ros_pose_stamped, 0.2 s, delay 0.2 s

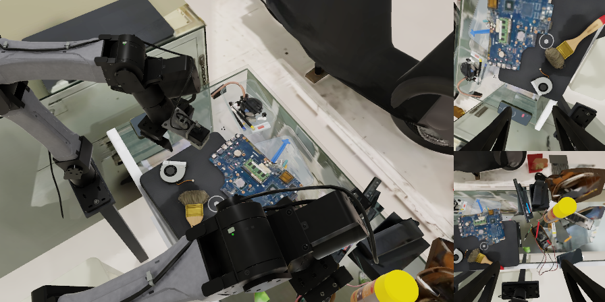R 274 -283 323, 51 -3 -86, -2 -100 2, 92. L 231 94 194, 19 -14 -97, -92 -38 -13, 62. Camera 78 -343 872, 29 43 -85, 84 -55 0
right_pose: {position: {x: 0.2738, y: -0.2828, z: 0.3230}, orientation: {x: 0.964, y: -0.006, z: 0.267, w: 0.014}}
right_gripper: {position: 0.0920}
left_pose: {position: {x: 0.2314, y: 0.0937, z: 0.1937}, orientation: {x: 0.821, y: -0.559, z: 0.120, w: 0.004}}
left_gripper: {position: 0.0618}

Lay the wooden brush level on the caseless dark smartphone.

left_pose: {position: {x: 0.2191, y: 0.0442, z: 0.1573}, orientation: {x: 0.711, y: -0.700, z: 0.071, w: 0.000}}
left_gripper: {position: 0.0621}
